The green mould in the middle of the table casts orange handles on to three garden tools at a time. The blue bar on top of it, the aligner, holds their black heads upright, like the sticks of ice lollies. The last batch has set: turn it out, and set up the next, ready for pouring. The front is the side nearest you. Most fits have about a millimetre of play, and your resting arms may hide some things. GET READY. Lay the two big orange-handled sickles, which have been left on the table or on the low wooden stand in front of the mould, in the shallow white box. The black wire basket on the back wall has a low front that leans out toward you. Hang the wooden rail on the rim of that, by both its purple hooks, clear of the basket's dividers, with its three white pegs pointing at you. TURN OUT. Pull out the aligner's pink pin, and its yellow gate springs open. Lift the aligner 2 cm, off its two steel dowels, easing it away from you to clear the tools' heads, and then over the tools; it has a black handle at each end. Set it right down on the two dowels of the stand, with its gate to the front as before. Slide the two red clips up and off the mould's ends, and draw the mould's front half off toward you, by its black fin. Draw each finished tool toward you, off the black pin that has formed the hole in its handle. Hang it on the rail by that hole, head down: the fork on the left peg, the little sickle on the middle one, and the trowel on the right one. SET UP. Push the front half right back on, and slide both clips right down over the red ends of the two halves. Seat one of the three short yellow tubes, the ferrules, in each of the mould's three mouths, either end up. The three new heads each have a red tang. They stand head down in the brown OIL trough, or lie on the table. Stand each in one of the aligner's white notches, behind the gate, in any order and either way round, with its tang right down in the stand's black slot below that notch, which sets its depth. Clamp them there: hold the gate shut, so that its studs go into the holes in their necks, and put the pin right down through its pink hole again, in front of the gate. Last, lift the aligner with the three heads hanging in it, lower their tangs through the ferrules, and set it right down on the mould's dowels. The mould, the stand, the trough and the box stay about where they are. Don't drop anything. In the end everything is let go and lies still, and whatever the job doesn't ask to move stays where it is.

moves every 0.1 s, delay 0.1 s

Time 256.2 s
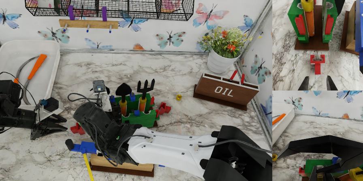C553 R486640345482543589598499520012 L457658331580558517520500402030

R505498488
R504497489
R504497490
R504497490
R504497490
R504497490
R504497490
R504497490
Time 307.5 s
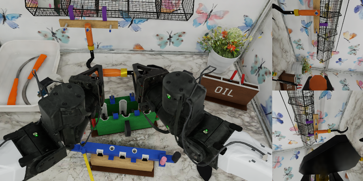C553 R510599343454519587501598479030 L487599343521511597499401512021

R501504499 L500497500
R500505499 L500497500
R501505499 L500497500
R501505499 L500497500
R505503491 L500497500
R509502483 L500497501
R513500474 L499497501
R518500468 L499498501
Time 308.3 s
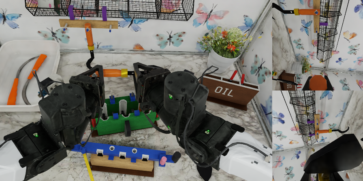C553 R511598342454518587500598480031 L488599342522511597499401512021

R514506476499500494500 L499495508500500504490
R510516487499500489500 L499492515500501509490
R506533498499499480500 L501484526500502515490
R504544501499498473500 L502479535500503520490
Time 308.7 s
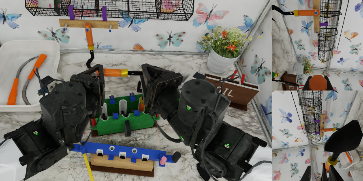C553 R515592336454514588500599485031 L487598344521513597504401512021

R504546503500497469500 L503479539500504524490
R504546503501496467500 L503484538499505526490
R505545504501496466500 L504489536498505528490
R506545503501495466500 L504491535497505529490
